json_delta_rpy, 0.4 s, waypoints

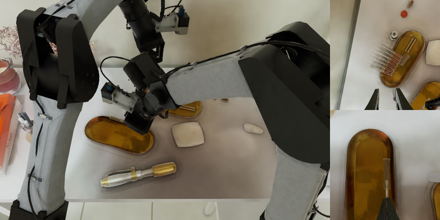R 293 93 51, 23 50 -84, 94 -34 5, 2. L 446 18 158, 7 -33 -94, -97 -25 1, 25. Camera -81 -2 573, 62 0 -78, 0 -100 0

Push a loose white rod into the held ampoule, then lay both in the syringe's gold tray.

{"right": {"position": {"x": -7.0, "y": 10.6, "z": -17.0}, "rotation": {"roll": -1.1, "pitch": 2.9, "yaw": 0.7}, "grip": 0.00}, "left": {"position": {"x": 0.0, "y": 0.0, "z": -0.1}, "grip": 0.28}}
